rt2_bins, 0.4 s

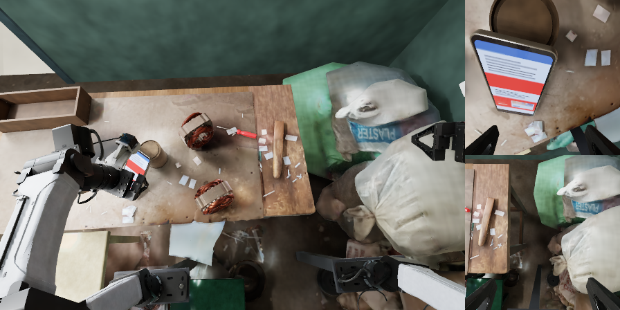R 280 -347 321, 48 2 -88, 2 -100 -2, 95. L 282 354 116, 18 -15 -97, -43 -90 6, 91. Camera 113 78 727, 35 -2 -94, -5 -100 0

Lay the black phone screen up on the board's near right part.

0 128 128 128 128 128 128 0 130 139 125 124 122 115 7
